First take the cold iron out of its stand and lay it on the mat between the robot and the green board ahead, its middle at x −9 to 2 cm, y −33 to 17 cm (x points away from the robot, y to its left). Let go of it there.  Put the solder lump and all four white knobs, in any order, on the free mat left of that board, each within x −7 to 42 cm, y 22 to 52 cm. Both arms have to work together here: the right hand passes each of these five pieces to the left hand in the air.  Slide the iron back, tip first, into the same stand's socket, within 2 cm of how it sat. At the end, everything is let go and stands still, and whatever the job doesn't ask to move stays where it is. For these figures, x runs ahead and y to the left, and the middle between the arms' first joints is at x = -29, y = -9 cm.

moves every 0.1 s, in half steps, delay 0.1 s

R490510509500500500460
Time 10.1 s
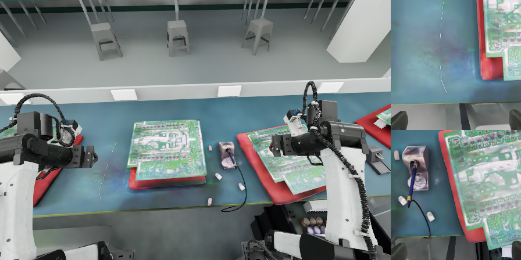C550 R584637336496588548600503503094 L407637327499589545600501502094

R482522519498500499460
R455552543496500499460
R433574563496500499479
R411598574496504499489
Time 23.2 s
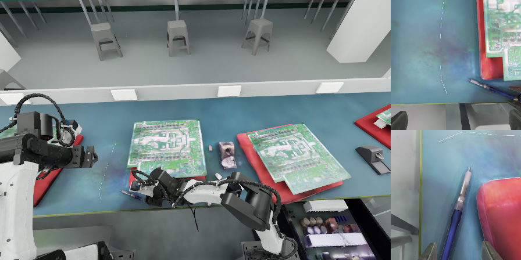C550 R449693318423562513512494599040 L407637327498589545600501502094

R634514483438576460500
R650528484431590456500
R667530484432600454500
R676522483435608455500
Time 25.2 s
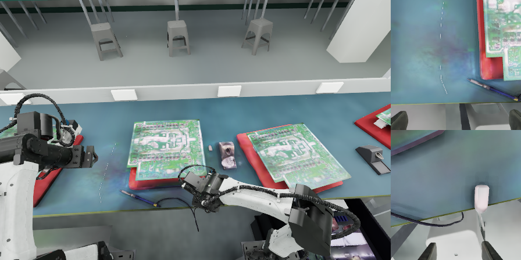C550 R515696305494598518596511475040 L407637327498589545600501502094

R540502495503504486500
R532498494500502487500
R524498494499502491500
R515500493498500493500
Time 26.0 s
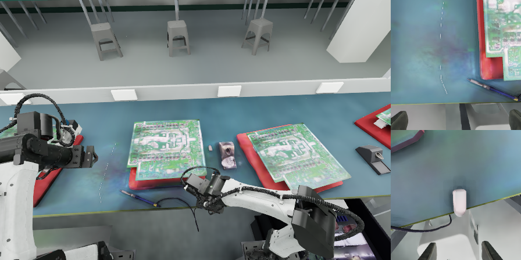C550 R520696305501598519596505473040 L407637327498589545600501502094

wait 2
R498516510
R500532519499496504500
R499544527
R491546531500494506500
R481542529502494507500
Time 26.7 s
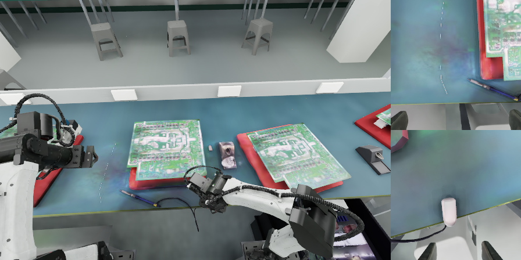C550 R523700307503598519596503472040 L407637327498589545600501502094

R478538526502494507500
R477534522500494506500
R480530520500494506500
R485530518500496506500
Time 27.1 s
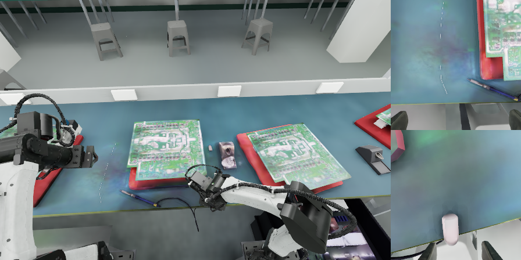C550 R523704310502598519596503472040 L407637327498589545600501502094

R488530517
R488530515499498504500
R484526514
R483522511
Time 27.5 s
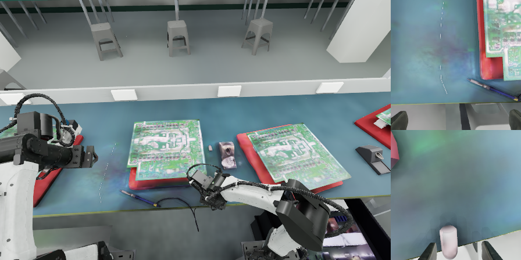C550 R524706311503598519596503471040 L407637327498589545600501502094

R482518508501496504500
R485516507501496504500
R485516507501496504500
R485516505
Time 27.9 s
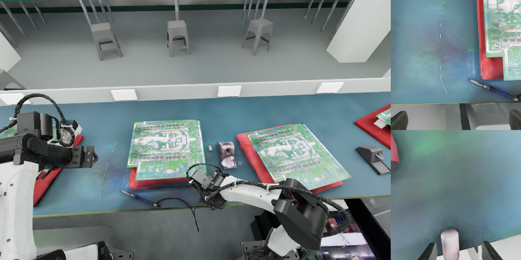C550 R524707312502598519596503472040 L407637327498589545600501502094

R487512506
R490506503
R493502502
R496502499
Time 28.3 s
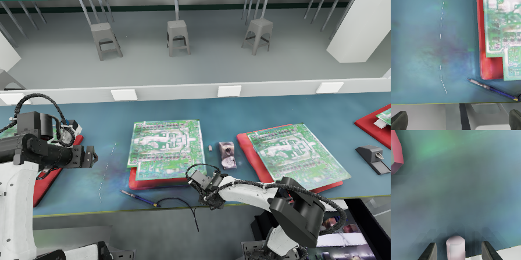C550 R522708313501598520596505473040 L407637327498589545600501502094

R497502497
R499502496
R501502496
R501500496
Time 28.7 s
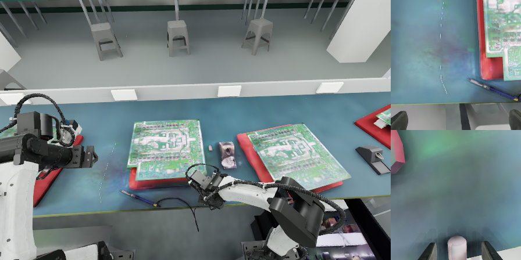C550 R522708312501598520596505473040 L407637327498589545600501502094

hold
hold
hold
R500498500500500500460
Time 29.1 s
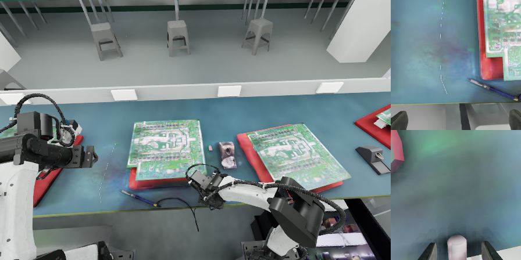C550 R522709312501598519596505473040 L407637327498589545600501502094

R499498502500500500460
R499498502500500500483
R499498502500500500486
R497498501500500500486
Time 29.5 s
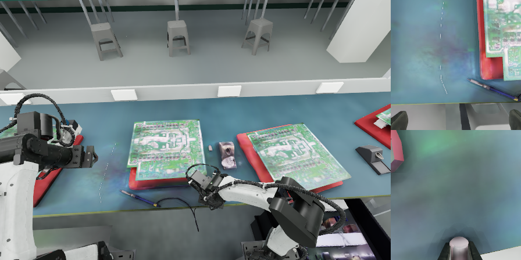C550 R522709312501598519596505473014 L407637327498589545600501502094

R497498501500500500486
R497490501 L512506509501510498466
R497482501 L522510514501520496466
R497458501 L555526535504548489482
R498436499 L585536552506572483500
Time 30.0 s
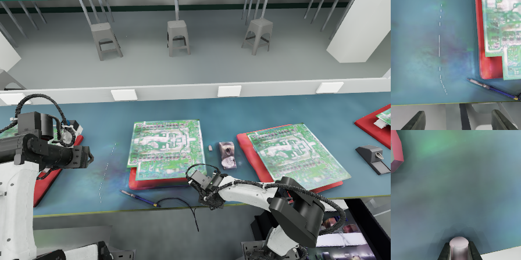C550 R522708312501598519596504473014 L409638328502589545600499497061

R494404504500498506490 L617546566513596477500
R492382505500496511490 L634546570518612473500
R475372523501490528490 L648540562529618466500
R460372534500482542490 L653530553538620460500
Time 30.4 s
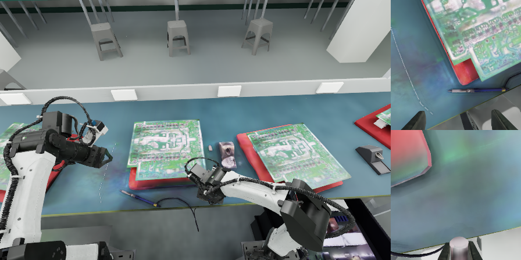C550 R519695315494598520596511474014 L426647336533586538587488451061

R435380555498470565490 L655524537548618456500
R410382567498458582490 L654514526554616450500
R385378577502450601490 L652508515555604448500
R361370584506444613490 L648500509555592448500
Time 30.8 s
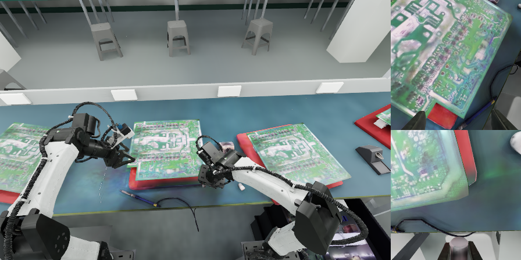C550 R512681327462591515589541481014 L447653340567570524545487412061

R347376581508444612490 L637496503544568456500
R344380573512446607490 L623490502534548464500
R352390551515456588490 L592488504522528474500
R364394534516464572490 L566490505513514481500
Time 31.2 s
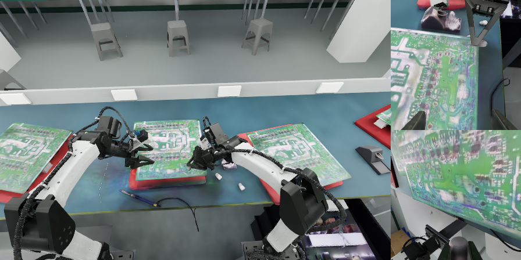C550 R492672339424565502564576495014 L465655339582555513516500401061

R393410519515476552490 L538490505503506486500
R416426508512484536490 L523492502500504489500
R441442498510488525490 L513492498497504490500
R458450500508492518490 L512494496497504490500
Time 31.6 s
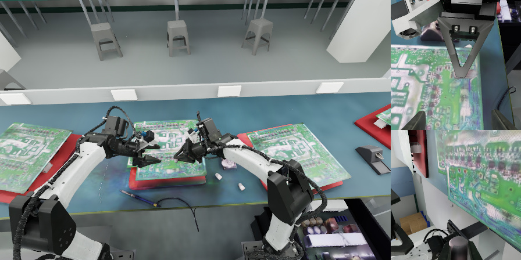C550 R481667342415552499552585501014 L469655341583553515515504401061

R470456502507494515490 L511494493495504490500
R473460503508494513490 L511494493495504492500
R474462501508494513490 L509498493495504492500
R474462501508494513490 L506500494496502494500
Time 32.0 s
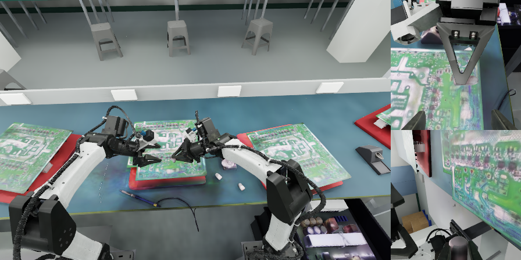C550 R480666342414551499551586501014 L469654341585551514514503401061

R477468500507494511490 L506502496
R485478499505496508490 L503504499
R492490499
hold
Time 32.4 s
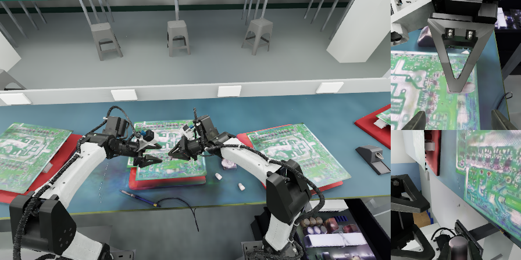C550 R477661343411546498546589506014 L470654340586549512514501401061

hold
R503504499
R503504499
R503504499
R503504499
R503504499
R503504499
R503504499
R503504499
R503504499
R503506499
R501504498
R501504498
R503504499
R503504499
R501504498 L508506503497494501500
R503504499 L518512504495486502500
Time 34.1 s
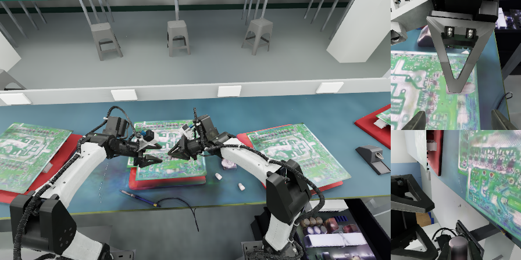C550 R477661343411546498545589506014 L470654340586549513514500401061

R503504499 L528514506493484502500
L531504507497484501500
L528488512504486499500
L523480513509486499500
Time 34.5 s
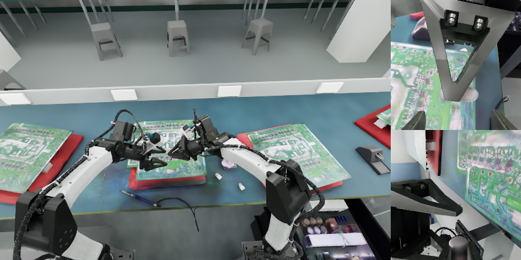C550 R477662343411546498546589505014 L475661340585551513519492402061

L514474509511488500500
L512472507511492500500
L512472507513496498500
L515474505513498498500
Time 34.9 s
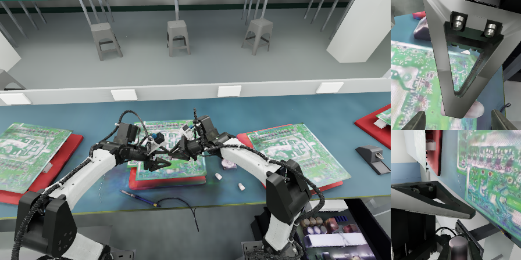C550 R477662343411546498546589505014 L478661341584551515523491403061

L516478502511500498500
L512480502511498500500
L508480503511498500500
L503480503510498502500
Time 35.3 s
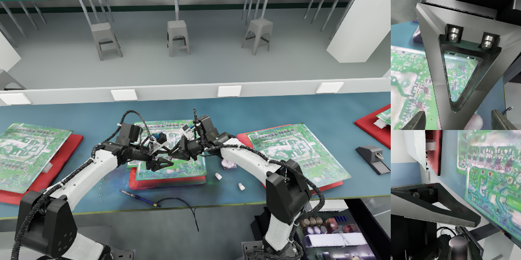C550 R477662343411546498546589505014 L480661341585550515522492403061

L501480504510498502500
L499478502510498502500
L501478503511498500500
L501478503509498499500
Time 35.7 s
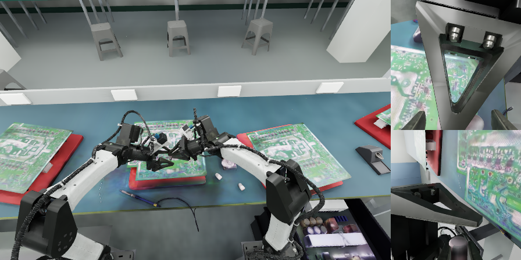C550 R477662343411546498546589506014 L480661341585551516522493403061

L499480502509498499500
L500486500
L500494500
hold
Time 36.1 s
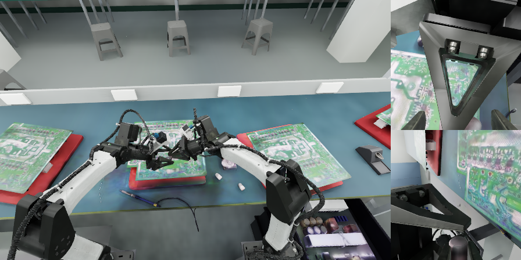C550 R477662343411546498546589506014 L480658341585550519523497403061

hold
hold
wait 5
L500500500498502499460
L500500500498502499460
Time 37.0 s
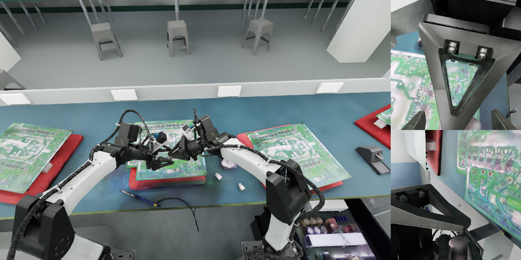C550 R477662343411546498546589506014 L480659341585550519523497403042

L500500500500502500460
L499500502500500500466
L499500502500500500466
L499500502500500500466
